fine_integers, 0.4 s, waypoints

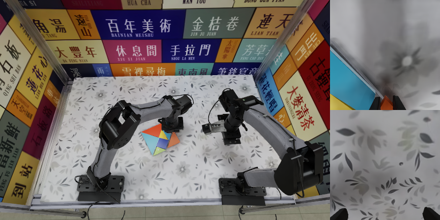R 204 -234 117, -1 0 -100, 100 9 -1, 92. L 254 -9 23, -4 -11 -99, 3 -99 11, 16. Camera -141 35 906, 51 0 -86, 2 -100 1
20358,-23358,11738,-21212,-23135,98,9173,25441,-905,2307,30294,359,-643,1589

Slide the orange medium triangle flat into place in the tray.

20327,-23357,11698,-21301,-23099,138,9178,25288,-786,2354,30350,335,-858,1276
